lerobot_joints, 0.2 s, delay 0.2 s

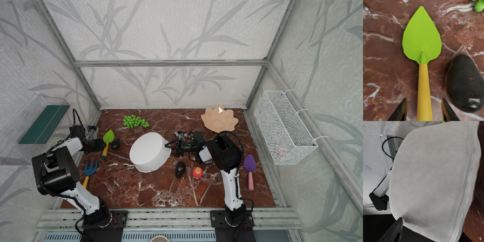R joints 24 123 49 69 -69 87, 322 16 116, -6 100 -1, -2 -1 -100, 57. L joints 25 99 59 -24 17 12, 376 423 61, 50 -9 -86, 11 -98 17, 44. Camera -126 -63 886, 64 0 -76, 0 -100 0
{"right_j1.pos": 24.0, "right_j2.pos": 122.9, "right_j3.pos": 49.5, "right_j4.pos": 68.8, "right_j5.pos": -69.4, "right_j6.pos": 86.7, "right_grip.pos": 61, "left_j1.pos": 24.7, "left_j2.pos": 99.0, "left_j3.pos": 59.0, "left_j4.pos": -23.7, "left_j5.pos": 17.4, "left_j6.pos": 12.5, "left_grip.pos": 47}

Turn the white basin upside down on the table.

{"right_j1.pos": 20.7, "right_j2.pos": 122.0, "right_j3.pos": 48.1, "right_j4.pos": 57.1, "right_j5.pos": -72.6, "right_j6.pos": 74.4, "right_grip.pos": 65, "left_j1.pos": 24.7, "left_j2.pos": 99.0, "left_j3.pos": 59.0, "left_j4.pos": -23.7, "left_j5.pos": 17.4, "left_j6.pos": 12.5, "left_grip.pos": 46}
